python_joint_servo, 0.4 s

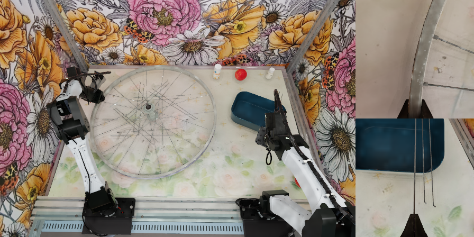R joints 5 61 40 -39 15 24, 264 -326 127, 51 -22 -83, -39 -92 1, 1. L joints 20 140 112 -45 22 38, 522 437 22, 40 -25 -88, -37 -92 10, 12. Camera -124 29 928, 51 1 -86, 2 -100 -1
right.servo_j([0.086, 1.061, 0.699, -0.682, 0.263, 0.418])
right.gripper.move(0.001)
left.servo_j([0.357, 2.435, 1.954, -0.786, 0.383, 0.664])
left.gripper.move(0.012)

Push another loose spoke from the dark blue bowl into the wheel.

right.servo_j([0.159, 1.051, 0.689, -0.691, 0.295, 0.456])
right.gripper.move(0.000)
left.gripper.move(0.008)
